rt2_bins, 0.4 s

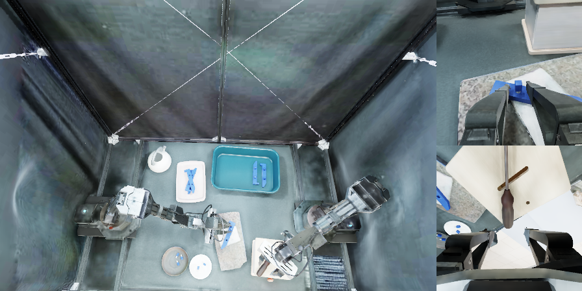R -209 -191 173, -28 23 -93, -65 -76 1, 46. L -45 -53 50, -8 -93 -34, -100 9 0, 18. Camera -219 19 1258, 45 -1 -89, 2 -100 2

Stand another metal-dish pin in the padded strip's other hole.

0 128 128 128 128 128 128 64 129 143 139 130 127 127 179
